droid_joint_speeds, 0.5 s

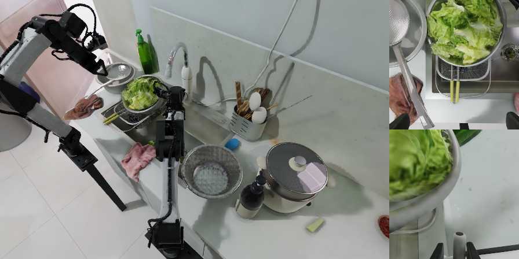R joints 40 151 114 22 -10 -61, 528 174 90, 62 75 -24, 54 -18 82, 23. L joints 12 77 97 -85 6 11, 270 349 295, 44 0 -90, 0 -100 0, 94. Camera -53 -462 812, 48 41 -77, 64 -77 -1

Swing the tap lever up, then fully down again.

[0.00, 0.00, 0.00, 0.01, -0.01, 0.00, 0.95, 0.00, 0.00, 0.00, 0.00, 0.00, 0.00, 0.00]
